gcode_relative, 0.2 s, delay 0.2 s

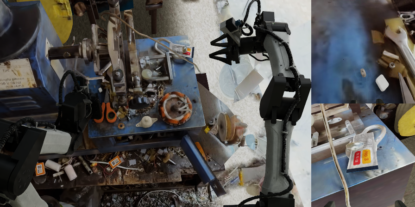R 552 -218 60, 14 92 -37, 96 -22 -17, 57. L 402 202 15, 82 -15 -56, -10 -99 12, 19. Camera -10 6 904, 39 -2 -92, -3 -100 1

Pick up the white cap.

T1 G91 G1 X0.0 Y0.0 Z0.0 A0.0 B0.0 C0.0 S56.8
T2 G91 G1 X-0.5 Y-0.3 Z0.1 A0.0 B0.0 C-0.1 S18.8
